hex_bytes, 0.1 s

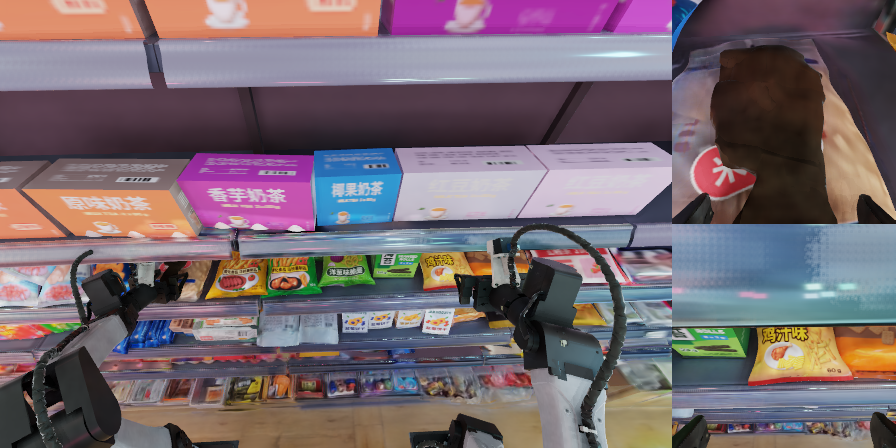R 318 527 335, -3 56 83, 100 0 4, 93. L -479 677 440, 15 44 88, 99 -3 -15, 85. Camera 731, 0 73 69, 100 0 0

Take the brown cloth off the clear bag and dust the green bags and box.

8008008008008008000007F47FB81B7FE7F87FD198
